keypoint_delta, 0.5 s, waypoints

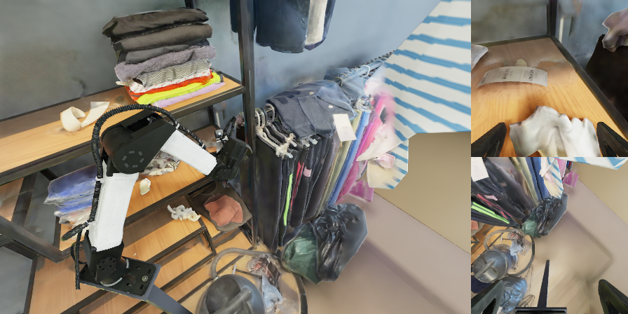R 519 245 255, 9 89 45, 97 1 -22, 94. L -101 516 586, -23 37 90, 97 -1 25, 94. Camera 840, -6 68 73, 100 9 0

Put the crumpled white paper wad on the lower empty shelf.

R500500500 L502520506509503498499498503
